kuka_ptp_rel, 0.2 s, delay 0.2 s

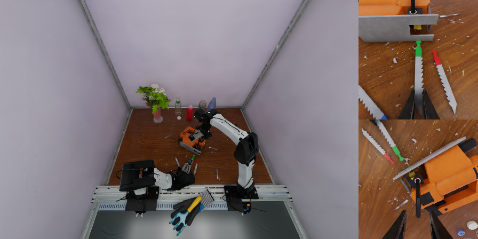R joints 35 116 108 -81 -7 -87, 313 -75 150, -5 9 -99, 86 51 0, 34. L joints -82 93 24 21 -40 -36, 151 14 33, 71 -41 -58, -50 -86 0, 11. Camera -116 87 895, 63 -1 -78, -1 -100 1

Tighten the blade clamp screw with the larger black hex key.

R: PTP_REL {A1 0.00, A2 0.00, A3 0.00, A4 0.00, A5 -0.10, A6 0.00}
L: PTP_REL {A1 -0.06, A2 -0.07, A3 -0.05, A4 -0.05, A5 -0.02, A6 -0.05}
L: GRIP(0.0)
